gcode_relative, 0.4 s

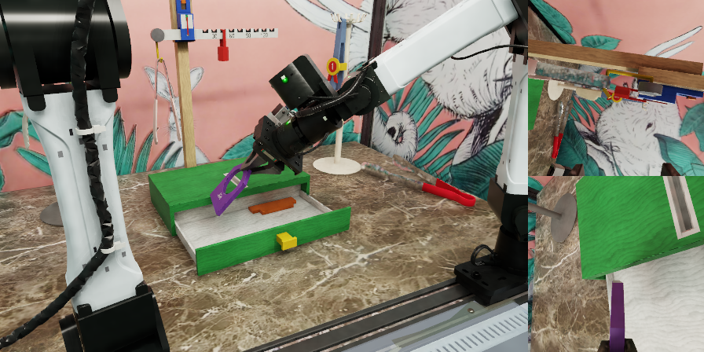R 297 48 152, 61 50 -62, -9 -73 -68, 8. L 437 231 361, 58 -80 -19, 19 -9 98, 48. Camera -320 291 410, 84 -37 -38, -40 -91 0

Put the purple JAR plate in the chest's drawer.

T1 G91 G1 X-8.5 Y0.8 Z-17.6 A3.4 B0.5 C-2.1 S0.0
T2 G91 G1 X0.0 Y0.0 Z0.0 A0.0 B0.0 C0.0 S47.2
